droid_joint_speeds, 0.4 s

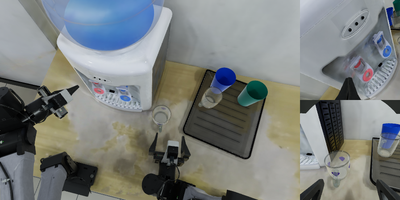R joints 84 102 29 41 76 33, 190 -29 93, 98 10 -15, 9 -100 -3, 91. L joints 32 38 35 -25 61 61, 245 295 248, 82 -52 -24, -55 -62 -56, 0. Camera 58 14 806, 34 8 -94, 22 -97 0

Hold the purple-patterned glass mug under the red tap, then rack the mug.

[-0.04, 0.21, 0.11, 0.20, -0.09, -0.12, 0.00, 0.00, 0.00, 0.00, 0.00, 0.00, 0.00, 1.00]
